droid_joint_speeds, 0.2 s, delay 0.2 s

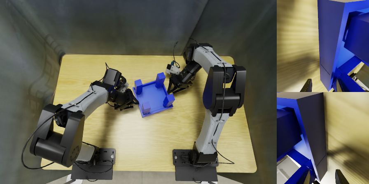R joints 2 128 92 -82 -28 -26, 309 -139 39, -43 45 -78, 22 -79 -58, 37. L joints -17 94 46 -31 38 -35, 239 48 38, -5 -63 -77, 28 -75 60, 36. Camera 39 25 781, 33 1 -94, 1 -100 0

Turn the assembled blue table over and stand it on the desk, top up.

[0.00, 0.00, 0.02, -0.02, 0.01, 0.00, 0.61, 0.00, 0.01, 0.01, 0.00, 0.00, 0.00, 0.61]
